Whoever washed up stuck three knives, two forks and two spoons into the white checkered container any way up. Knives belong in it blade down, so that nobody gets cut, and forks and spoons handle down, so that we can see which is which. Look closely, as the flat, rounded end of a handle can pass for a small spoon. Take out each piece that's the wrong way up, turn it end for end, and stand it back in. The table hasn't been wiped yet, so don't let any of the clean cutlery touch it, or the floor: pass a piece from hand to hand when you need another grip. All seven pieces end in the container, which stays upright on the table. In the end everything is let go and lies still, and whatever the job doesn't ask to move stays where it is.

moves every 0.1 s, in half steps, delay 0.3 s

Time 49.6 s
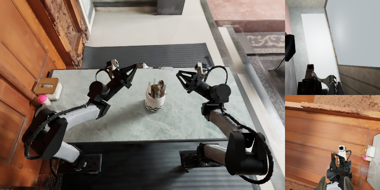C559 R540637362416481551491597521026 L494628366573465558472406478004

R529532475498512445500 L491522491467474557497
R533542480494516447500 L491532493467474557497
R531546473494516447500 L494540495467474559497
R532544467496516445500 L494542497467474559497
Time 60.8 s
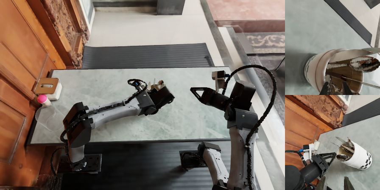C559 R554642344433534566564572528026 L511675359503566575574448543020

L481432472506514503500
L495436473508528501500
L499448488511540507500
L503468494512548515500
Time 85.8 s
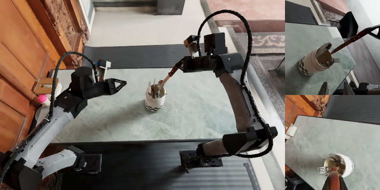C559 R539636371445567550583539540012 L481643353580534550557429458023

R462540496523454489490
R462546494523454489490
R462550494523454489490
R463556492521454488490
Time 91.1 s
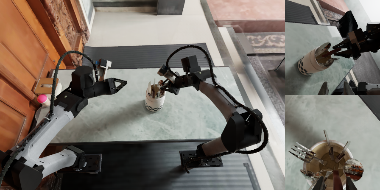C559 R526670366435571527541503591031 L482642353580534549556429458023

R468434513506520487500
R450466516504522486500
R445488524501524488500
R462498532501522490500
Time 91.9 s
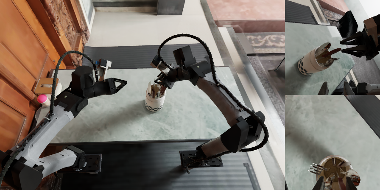C559 R518655367441573534549500587030 L482642353580534549556429458023

R468502531508508497500
R473500529510506499500
R475500529508506499500
R481502522506502499500
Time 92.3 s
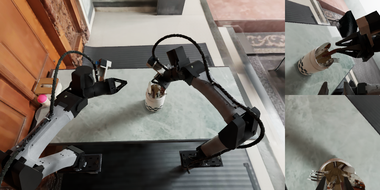C559 R514658367444575534552500585025 L482642353580534549556429458023

R488506515504500498500
R493506511
R493504511
R493504511
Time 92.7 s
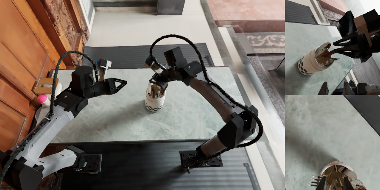C559 R512658368444575535553500585025 L482642353580534549556429458023

R493504511
R493504511
R493504511
R493506511
R495506509
R497508506
R497510506
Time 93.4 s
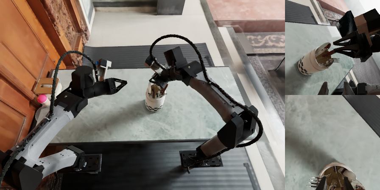C559 R511658369444574536553499585025 L482642353580534549556429458023

R497510506
R498510504
R498512504
R498510504
R498512504
R500510504
R500510504
R499512508498512496500
R499510510500524496500
R499520510500532496500
R501524512500536496500
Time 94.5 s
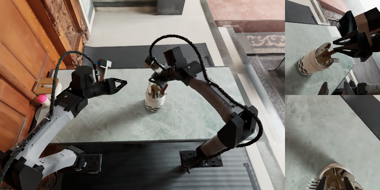C559 R511657369444574537553498585025 L482642353580534549556429458023

R502534514502530498500
R502532518504522500500
R500532518504516500500
R498520518504510500500
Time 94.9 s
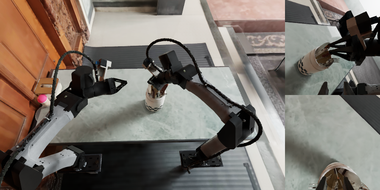C559 R510662369450576541562498578025 L482642353580534549556429458023

R492516515506506503500
R492518513
R495524509
R495520509502500500500
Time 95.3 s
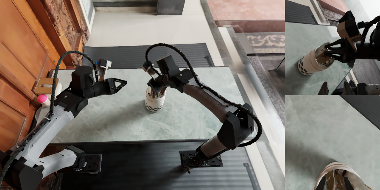C559 R510667370454576545567497574025 L482642353580534549556429458023

R493520509
R495512507
R498504504
hold
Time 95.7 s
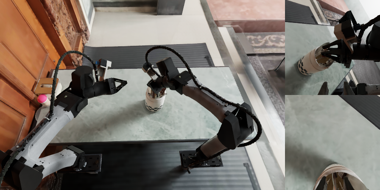C559 R510670371453576546567497574025 L482642353580534549556429458023

hold
hold
hold
hold
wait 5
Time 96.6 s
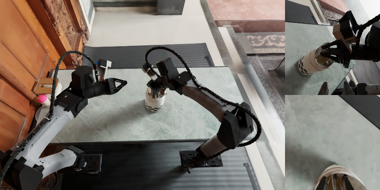C559 R509671371453576546567497574025 L482642353580534549556429458023

R500496502
R500492500498500500500
R500486498
R500490498498500500490
R502498496498500500490
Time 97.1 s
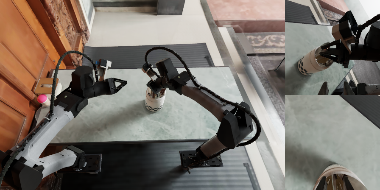C559 R509671371453576546567497574025 L482642353580534549556429458023

R502506496498500500488
R502506496498500500493
R502506496
R502506496
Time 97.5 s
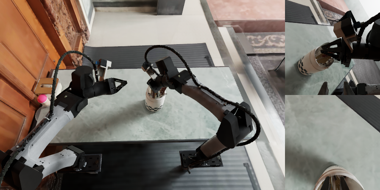C559 R509669372453575546567497574013 L482642353580534549556429458023

R502504496
R502506496
R502506496
R502506496
R502506496
R502506496
R502506496
R502504496498500500494
R502502496498500500494
hold
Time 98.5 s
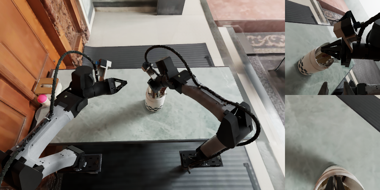C559 R509669372453575546567497574007 L482642353580534549556429458023

hold
hold
R507482491501498510499
R514464485504498521499
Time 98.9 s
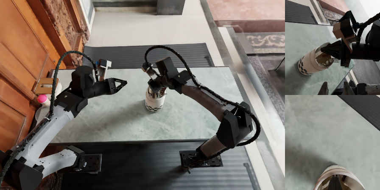C559 R509670372453576546567497574002 L482642353580534549556429458023

R521442478503498523499
R523422478503500523499
R517410488504500519499
R517412490502500514499
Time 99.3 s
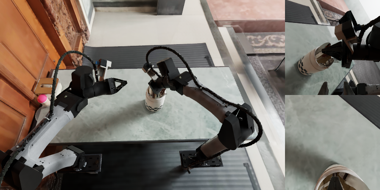C559 R510670370451575545567499574002 L482642353580534549556429458023

R514416498501500512499
R514422500499502510499
R514422502497502510499
R514422502497504510499
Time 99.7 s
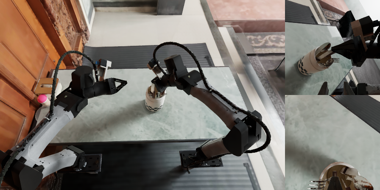C559 R513660368446571545567504574002 L482642353580534549556429458023

R516426504495504509499
R515434506491504509499
R517440508489504509499
R519440506489504511499
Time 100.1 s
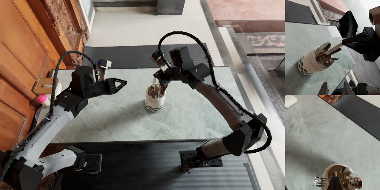C559 R515648369444568547568506573002 L482642353580534549556429458023

R522438504488504513499
R522436504488504515499
R524438505488506519499
R526440505488506521499
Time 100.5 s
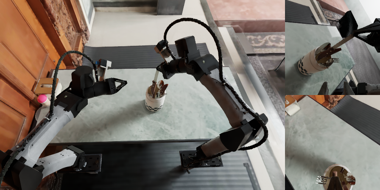C559 R517639371442567546570511571002 L482642353580534549556429458023

R530442503487506523499
R532440504487506527499
R536444504487506529499
R536446502486506533499
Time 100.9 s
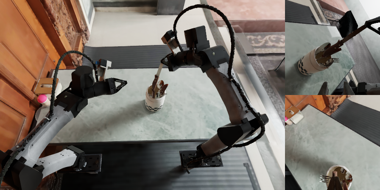C559 R522629373439564547572520567002 L482642353580534549556429458023

R538446504490508537499
R538444504493508542499
R536448502493510547499
R534448498494510554499
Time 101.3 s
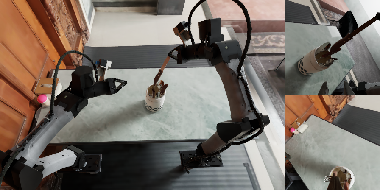C559 R529621376434558548573532561002 L482642353580534549556429458023

R527450491496510556499 L486490496498496486533
R521448490499510558499 L473480493497492472533
R511454489501510559499 L467478492495484459518
R505458489502512557499 L469478492493480451500
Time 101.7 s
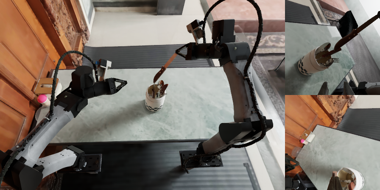C559 R537620377428549549570552549002 L482642353580534549556428458031

R499464490502514555499 L487476494494482447500
R495466493504518555499 L496476498494482445500
R493470493506520555499 L502474502494482443500
R491472491506522555499 L502472504494480443500
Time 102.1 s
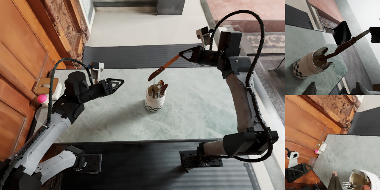C559 R540622376423534553558573537002 L477641352580522555547419464056

R487470488508522557499 L505474509494478443500
R483470486508524557499 L505478513492476443500
R481470486508524555499 L502478514493474441500
R481470486510524555499 L500482520493472441500
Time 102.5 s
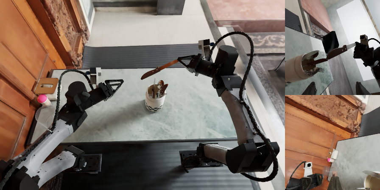C559 R538627373422520559541588525002 L478641352579506561528408472056

R485466488513522548499 L498482522492472443500
R489464489513522542499 L496478522494474445500
R498454496515516526499 L503464528499478454500
R506450501517512514499 L508458533502482462500
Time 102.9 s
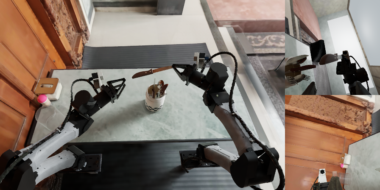C559 R533634369424506565522596516002 L482641353573491568508403478056

R512452503517508508499 L507460529503486472500
R510458501515506506499 L507456527506490481500
R508460501516504504499 L507458523506494487500
R508462501514504504499 L511472523505496493500
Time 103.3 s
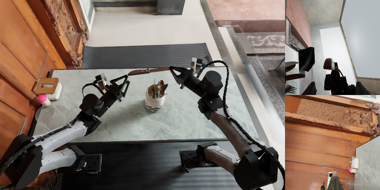C559 R531635368428500569513598514002 L485640357565481574493402481056

R508462501514504504499 L514484520
R508462499514504504499 L512488515
R506464497514502504499 L508486515
R504464496514502504499 L507488511
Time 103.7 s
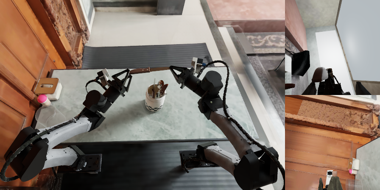C559 R531634369428499570512598515002 L488635361562476575489403478056

R504464496514502504499 L503496506500500500500
R504464496514502502499 L500504502498502502500
R506464497514502502499 L498504500
R506464497514502502499 L500504500
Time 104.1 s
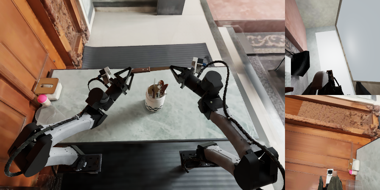C559 R531634369429498570512598515002 L489635363561476575488403478056

R506464497514502502499 L500504498
R504464496514502502499 L500504498
R504464496514502504499 L500504498
R504464496514502502499 L502504498
R504466496514502502499 L502504498
R504466496514502502499 L500504498
R504466496514502502499
R504466496514502502499
R504466496512502501499
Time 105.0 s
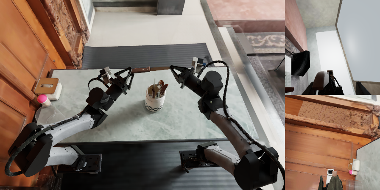C559 R531634369429498570512598515002 L490635363562476575489403478056

R504466496514502502499
R504468498512502501499
R504470498512502501499
R504472498510502501499
R504474498510502501499
R504474498510502501499
R504474498510502501499
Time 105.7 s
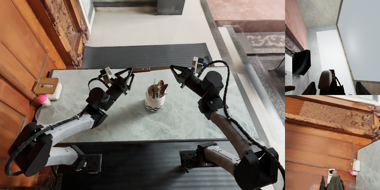C559 R531633369429497570512598516002 L490635363562477575489403479056

R502474498510502501499
R502474498510502501499
R502476498510500501499
R504478500508502501499
R502480500508502501499
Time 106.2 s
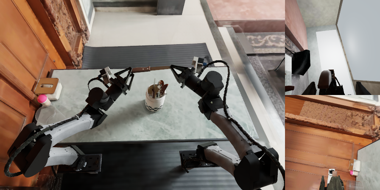C559 R531632368429497570512598517002 L490635363562477575489403479056

R502482500506500501499
R502482500506500501499
R502482500506500501499
R502482500506502501499
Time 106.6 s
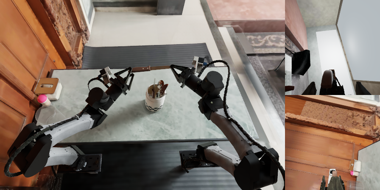C559 R531632368429496570511598518002 L490635363562477575489403479056

R502482500506502501499
R502482500506502501499
R502482500506500501499
R502482500
R502484500
R502488500
R502490500
R502490500
R502490500
R502490500
R502490500
R502492500
R502494500
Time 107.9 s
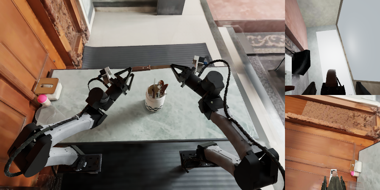C559 R531631368429495570511598519002 L490635363562477575489403479056

hold
hold
L509500509490500501500
L518502518480500500500
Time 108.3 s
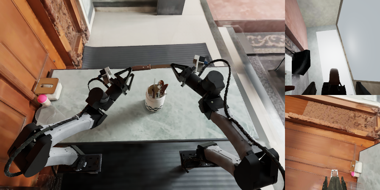C559 R532630368429494570511597520002 L490635363562477575489403479056

L523498527478502501491
L529488529480502500491
L527492529484502500486
L525506527486502502491
L516508518492500503486
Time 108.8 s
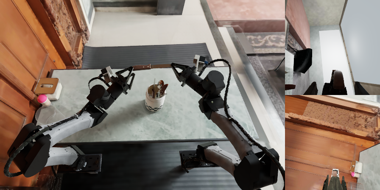C559 R532629369429493570511597520002 L491635365563482575489402486050

L509498509498500502490
L507490505500500500466
L507490505502500498471
L507492505500500500488
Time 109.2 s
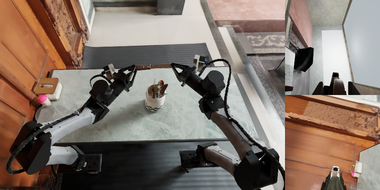C559 R532629368429493570511597520002 L493635368563486576490401491032

L507494505500500500488
L507494505500500500488
R498500500500500500523 L507494505
R498498500500500500523 L507494505
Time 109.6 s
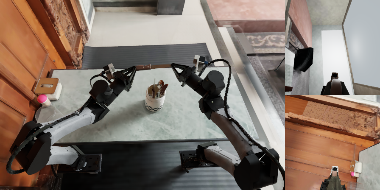C559 R532630368429494570511597520002 L493635368563486576489401490013

R498500500500500500516 L507494505
R498504500 L507492505
R498510502 L506490505
R498512502 L502492502
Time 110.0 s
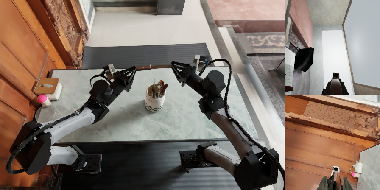C559 R532629368429493570511597521023 L493635368563486576490401491012

R518522480494500499500 L502494502
R537532460490498499500 L500492502
R537538456488498499500 L500494502
R535550454487496490500 L494492513511506511490
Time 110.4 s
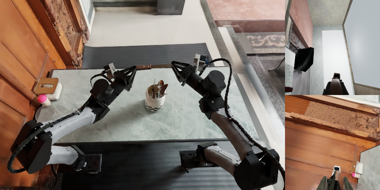C559 R532628368429492570511597522023 L494635368564486576490401491012

R531562455486492480500 L489490525519516524490
R535570458486494466500 L484480534528524533490
R529568457489492458500 L484472530536530536490
R521570460485490452500 L494472519538536537490
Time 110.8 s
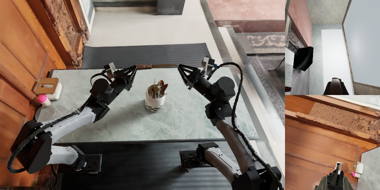C559 R539625361430489570512596527023 L493634369565486575491401490012

R518568462486488448500 L501474512538538539490
R520574464484490448500 L503476508536538538490
R520584464482490448500 L505476507538538539490
R520590462482490450500 L506482503538538537490
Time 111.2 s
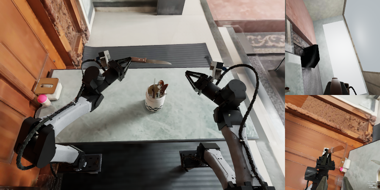C559 R546627354429500571530591530023 L488629377573486567504403476012

R521588458481490452500 L508488503536536536490
R520582452483490458500 L508494501534536536490
R518576448484490464500 L508492499534534536490
R508568463484492478500 L511494495536534536490
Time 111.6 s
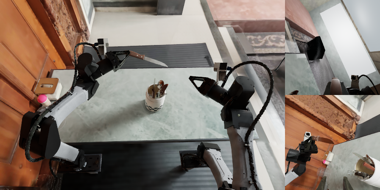C559 R551631350431517570552580531023 L487624381584489553514410458012

R500556478483494492500 L513500493534532536490
R495546487482494500500 L517508490534534536490
R495540491482496502500 L519516488532532536490
R495538493481496504500 L526522483532534536490
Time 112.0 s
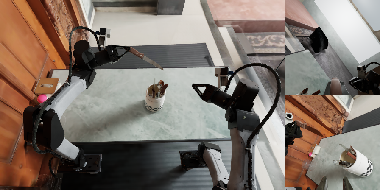C559 R554637345435529570565569531023 L487620383592495538520422441012

R495536493483496504500 L531526477530534536490
R495536493483498504500 L525528479521526527490
R495536493483498504500 L523532478517524524490
R495536493481498504500 L525534477516522522490
